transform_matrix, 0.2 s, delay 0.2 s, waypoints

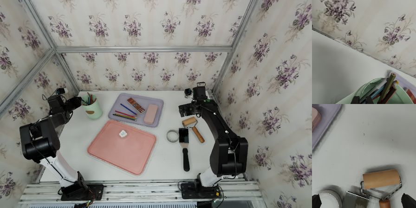R 404 -267 186, 55 14 -82, 25 -97 1, 84. L 516 431 172, 93 -13 -34, 6 -86 51, 4. Camera -138 -63 878, 65 -2 -76, -2 -100 1
right matrix: 0.796 0.255 0.550 0.404 0.213 -0.967 0.140 -0.267 0.567 0.006 -0.824 0.186; gripper: 0.084
left matrix: 0.356 0.065 0.932 0.516 0.494 -0.860 -0.129 0.431 0.793 0.506 -0.338 0.172; gripper: 0.004

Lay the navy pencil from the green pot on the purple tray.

right matrix: 0.797 0.254 0.549 0.404 0.211 -0.967 0.142 -0.267 0.567 0.003 -0.824 0.186; gripper: 0.085
left matrix: 0.356 0.069 0.932 0.516 0.495 -0.860 -0.126 0.434 0.793 0.506 -0.340 0.178; gripper: 0.000
